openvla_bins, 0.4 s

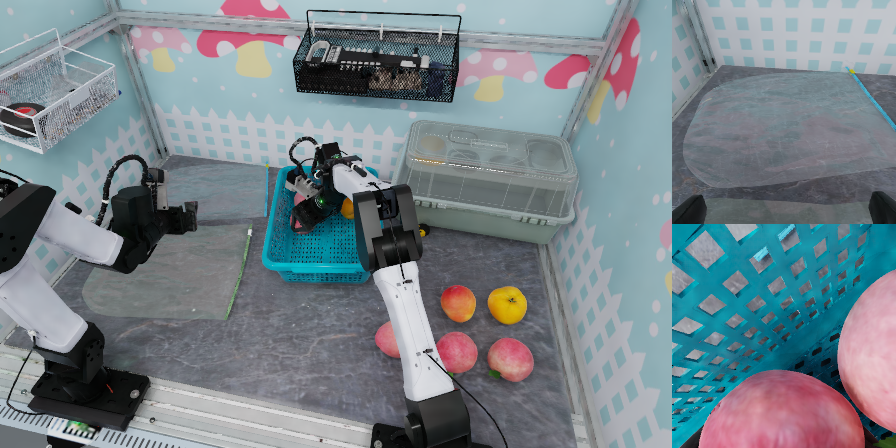R -82 -4 1039, -52 45 72, 61 -40 69, 66. L -380 -44 955, 4 -42 91, 100 3 -2, 94. Camera 744, 0 -73 -69

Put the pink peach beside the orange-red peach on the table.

129 96 92 128 133 132 173 128 128 128 128 128 128 255
